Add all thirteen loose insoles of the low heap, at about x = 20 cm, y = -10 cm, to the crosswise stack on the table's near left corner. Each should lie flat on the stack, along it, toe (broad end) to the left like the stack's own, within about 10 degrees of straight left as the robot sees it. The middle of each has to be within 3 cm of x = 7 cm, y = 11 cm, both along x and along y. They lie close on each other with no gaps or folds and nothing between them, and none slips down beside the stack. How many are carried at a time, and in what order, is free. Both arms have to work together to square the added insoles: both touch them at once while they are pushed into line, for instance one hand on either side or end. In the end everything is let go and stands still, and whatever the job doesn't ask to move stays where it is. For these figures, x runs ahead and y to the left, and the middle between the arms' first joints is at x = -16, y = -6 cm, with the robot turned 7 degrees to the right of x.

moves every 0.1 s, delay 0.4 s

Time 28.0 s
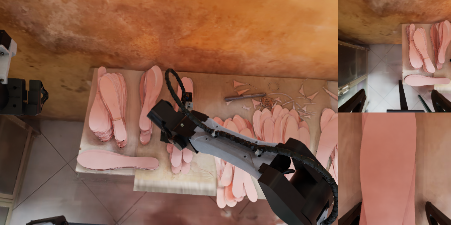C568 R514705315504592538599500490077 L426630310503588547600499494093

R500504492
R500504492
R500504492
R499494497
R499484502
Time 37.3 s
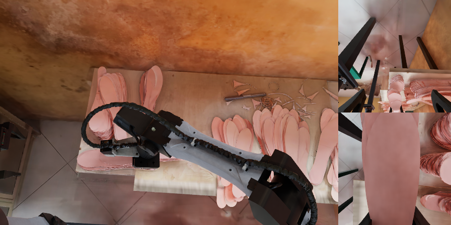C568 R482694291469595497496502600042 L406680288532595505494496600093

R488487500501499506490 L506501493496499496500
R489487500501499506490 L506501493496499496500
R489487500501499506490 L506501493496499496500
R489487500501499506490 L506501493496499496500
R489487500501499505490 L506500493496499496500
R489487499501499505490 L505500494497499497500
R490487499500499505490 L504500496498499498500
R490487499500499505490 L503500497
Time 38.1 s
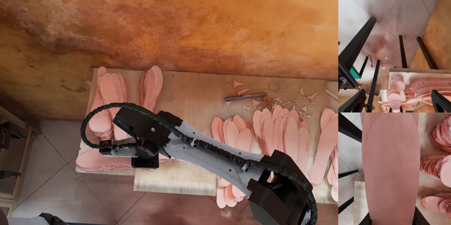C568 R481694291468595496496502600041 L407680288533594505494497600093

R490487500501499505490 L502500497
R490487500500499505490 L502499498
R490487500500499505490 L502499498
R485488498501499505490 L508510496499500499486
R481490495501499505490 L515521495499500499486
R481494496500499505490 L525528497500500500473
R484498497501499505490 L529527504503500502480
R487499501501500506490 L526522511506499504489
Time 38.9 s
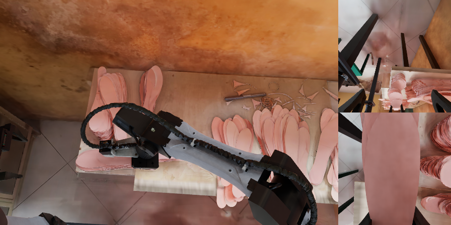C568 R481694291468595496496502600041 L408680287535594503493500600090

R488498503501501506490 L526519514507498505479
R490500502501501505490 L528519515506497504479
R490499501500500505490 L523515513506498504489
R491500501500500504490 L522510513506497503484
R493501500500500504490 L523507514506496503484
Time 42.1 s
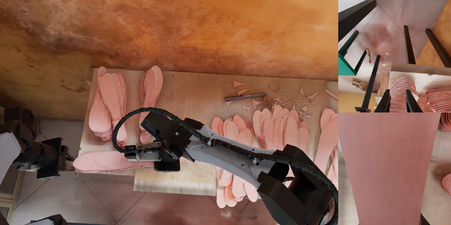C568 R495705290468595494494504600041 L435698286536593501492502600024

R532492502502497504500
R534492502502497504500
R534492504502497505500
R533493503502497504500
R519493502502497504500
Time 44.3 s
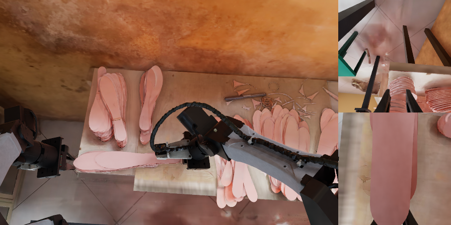C568 R511701292463593496491501600022 L435698287535594502493500600024

R472503502499503499500 L509499498
R478503501 L508500497
R479503501 L508500497499499497500
R476503501 L509500496499499496500
R473503501 L510500496499499496500
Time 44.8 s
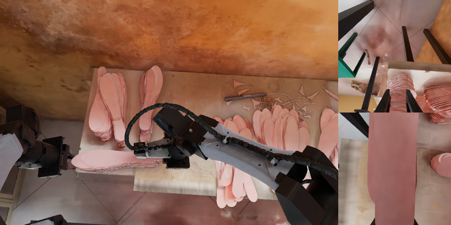C568 R499701292465594496493502600022 L436697287533594503493499600024

R471503501502500504500 L511500496498500496500
R470502501502499505500 L513501495498500495500
R467502501502499505500 L514501494498500494500
R465502501502499506500 L515500494498500494500
R465502501502498507500 L515500494498501493500
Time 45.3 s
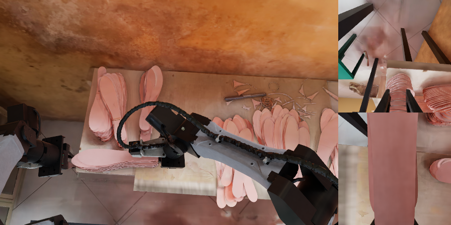C568 R498701292469595495495504600022 L436697288531595504492498600024

R466502501502498509500 L516501494498501493500
R467502500502498509500 L515501493498501492500
R467502500502498509500 L515501493497501492500
R467502501502498509500 L514501493497501492500
R467502500502498510500 L514501493498501492500
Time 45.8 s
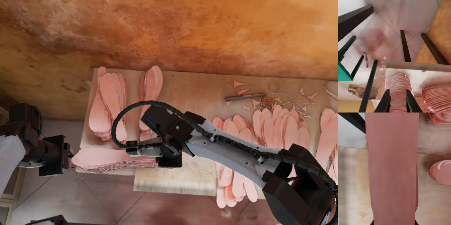C568 R497701292472596495496504600022 L436696288529596505492498600024

R467502501502498510500 L514501493498500493500
R467502501503498510500 L514501493497500493500
R467502501502498510500 L513501493497500493500
R467502500502498510500 L513501493497501493500
R467502500503498510500 L513501493497501493500
R467502501503498510500 L513501494497501493500
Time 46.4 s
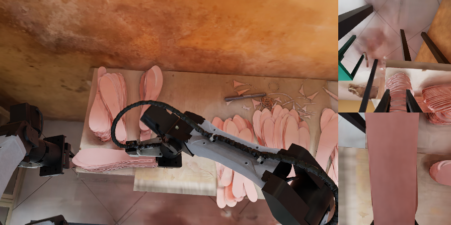C568 R497701292473596495497504600022 L436696288529596505492498600024

R467502501502498510500 L513501493497501493500
R467502500502497510500 L513501493497501493500
R467502501503497510500 L512501493497501493500
R467502501503498510500 L512501494497501493500
R467502500503497510500 L512501494497501493500
R467502500503497510500 L512501493497501493500
R467502501502498510500 L512501493497501493500
R467502501502498510500 L512501493497501493500
R467502501503497510500 L512501494497501493500
R467502501503497510500 L512501493497501493500
R467502500502497510500 L512501493497501493500
R467502501503497510500 L512501494497501493500
R467502501503497510500 L512501494497501493500
R467502501502498510500 L512501494497501493500
R470503499502498510500 L503503494497501493500
R473504497503497510500 L495505495497501493500
R487504498503497510500 L493505495498501494500
R501504499502497510500 L493504495498502497500
R505504498501498508500 L493504495498502500540
R510503498499498505500 L493504495497502502540
R507502498499498502539 L495504496498501502540
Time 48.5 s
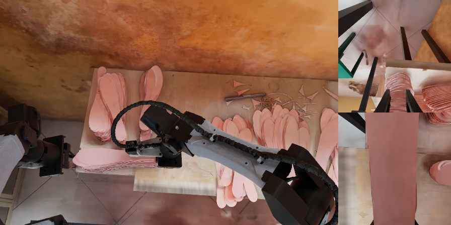C568 R497701292472596496497504600022 L437697288534594505491498600024

R507502497499499500539 L497503497498501503530
R499500498499499500522 L505502498499500503520
R493498499 L512502498499500503506
R492497500 L510502499499499503500
R488497501 L508502502500498503500
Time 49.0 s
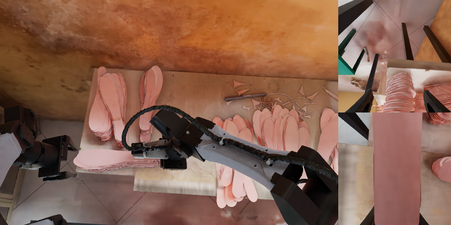C568 R499703292465594497494502600050 L437697288538593504492499600079

R484498500 L505502504501497504500
R482500499 L505502503501497504500
R484504498 L504502503501497504500
R488506498 L502501504502496503500
R490506498498502498500 L502502504502497503500
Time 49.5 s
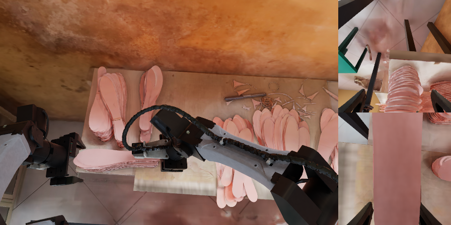C568 R498702292464593497494501600061 L442697287538592501495501600092

R489505499 L502502504502497503500
R489505499 L502502504502498504500
R492505500 L499501504502497504500
R496506500 L496501504502497504500
R498506500499502498467 L493502504502497504460
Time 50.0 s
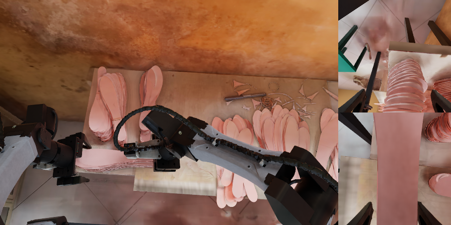C568 R493701292463593497493501600061 L447697287538592500495502600092

R498506501499502498467 L493502504502498504460
R498505501499502498482 L493502504502499504471
R498505501 L493502503501499504491
R497505502 L493502502501499503495
R498506502 L493502501501499503500
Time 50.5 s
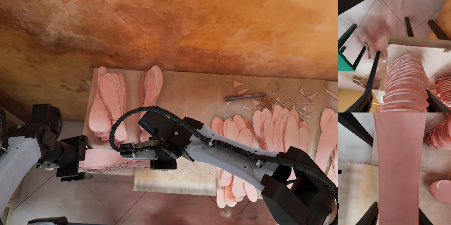C568 R491701291463593496493501600038 L448697287538592501494501600064

R498505502 L493502501501499503500
R498506502 L494502501501499504500
R497506502 L494502501501499504500
R498506502 L494502501501499503500
R498506502 L493502501500499503500
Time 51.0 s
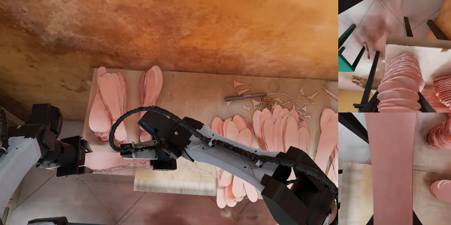C568 R491701291464593496493502600029 L448697288538592502494501600047

R497505501 L493502501500499503500
R497506501 L493502501500499504500
R498506502 L494502501501499504500
R498506502 L494502501501499503500
R497506502 L493502501500499503500
R497506502 L493502501501499503500
R497505502 L494502501501499504500
R498506502 L494502501501499504500
R498505502 L493502501501499503500
R498506502 L493502501500499503500
R497506502 L493502501500499504500
R497506502 L494502501500499504500
R497505502 L494502501501499503500
R498506502 L493502501501499503500
R498506502 L493502501500499504500
R498506502 L494502501500499503500
R498506502 L493502501501499503500
R498506502 L493502501500499504500
R497505502 L494502501500499504500
R498505501 L494502501500499503500
R498505502 L493502501501499503500
R498505502 L493502501501499504500
R498505502 L494502501501499504500
R498504502501500500519 L493502501501499503519
R498505502502500500519 L493502501501499503519
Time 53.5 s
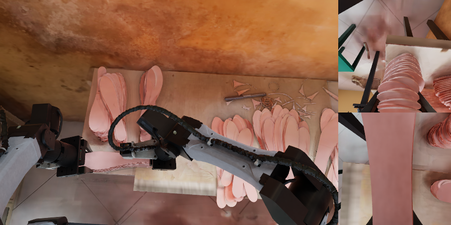C568 R491701291465593495494503600029 L448697288538592502494501600047

R499504500501500500510 L493502501500499504511
L494502501501499504500
L493502501501499504500
L493502501500499504500
R513495500500500500514 L482499501500499504514
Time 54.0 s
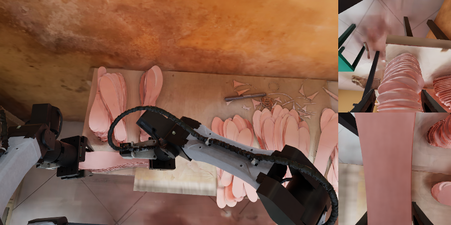C568 R491703291465594496494502600047 L448697288538592502493501600065

R525492500500500500514 L471495500501499504514
R542479501500499500508 L455484500501499504508
R552462504 L445474500501501504500
R554448506502499503500 L444462499501504504500
R551441502501497503500 L448457494498507504500
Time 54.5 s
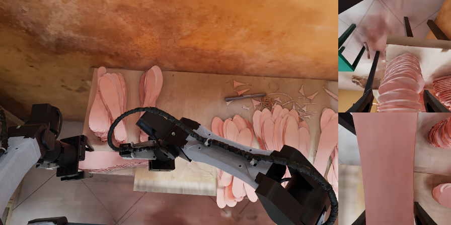C568 R492704291465594496494503600057 L447697287538592502493501600075

R545438497500496503500 L457453489496508503500
R542439493498495501500 L463450486494507503500
R533445492497495501500 L472456485494506502500
R524448493498495501500 L480462484493506502500
R515465490497495501500 L489480484492505501500
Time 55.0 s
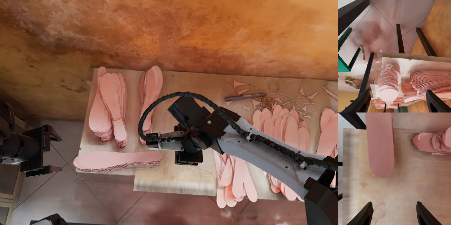C568 R510691295465594500498500600061 L428684291537592510487495599079

R510478488497496501500 L493492485492504501500
R506487489497496501500 L494500487493503502500
R503488491498497502500 L492501490495502503500
R502487494499498503500 L491501493497501504500
R500487495500498504500 L490501494497501504500
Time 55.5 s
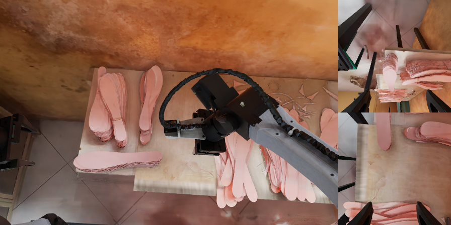C568 R520675297466594499497500600061 L420668290537593508491495599079

R500487496500498504500 L490501495497501504500
R500487496500498504500 L490501495497501504500
R500487496500498504500 L490501495497501504500
R500487496500498504500 L490501495498501504500
R500487496500498504500 L490501496498501504500
